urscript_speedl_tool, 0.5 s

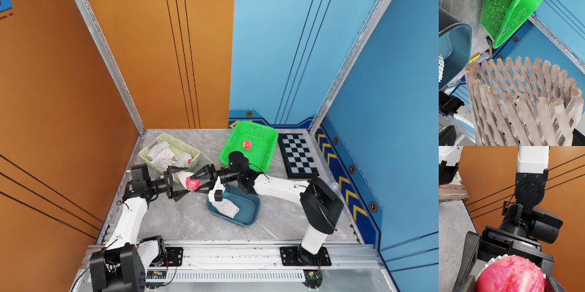R -96 626 339, -96 6 -26, -16 -92 36, 59. L -139 672 384, 91 19 38, -12 -75 65, 94. Camera 879, 0 76 65, 100 0 0

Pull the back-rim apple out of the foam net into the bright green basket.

speedl(in_tool([0.000, 0.000, 0.000, 0.00, 0.00, 0.00]), a=5) # right
rq_move(210) # right
speedl(in_tool([0.000, 0.003, 0.016, 0.05, -0.04, 0.02]), a=5) # left
rq_move(24) # left
